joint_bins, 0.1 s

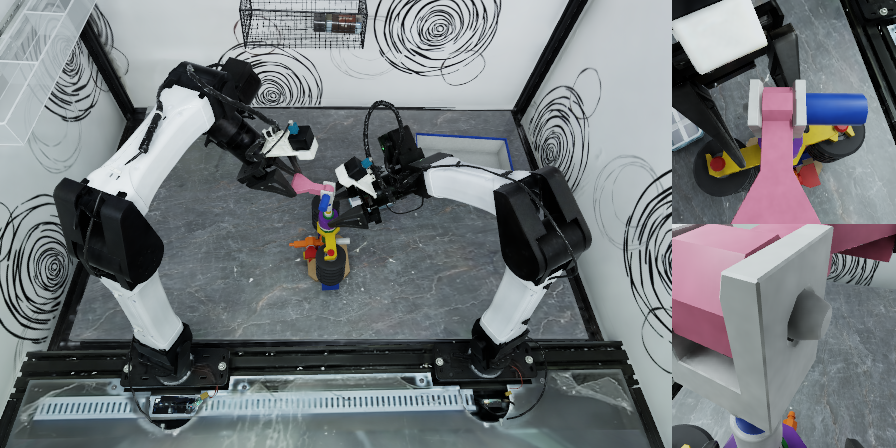R joints 26 100 62 -20 -72 -55, 258 1 187, -26 93 -26, 96 26 -2, 58. L joints -23 100 102 -85 42 79, 266 71 271, -16 -66 -74, -97 24 -1, 41. Camera -196 20 860, 53 -4 -85, -3 -100 3

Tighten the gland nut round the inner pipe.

128 131 132 121 127 121 158 128 128 128 128 128 128 81
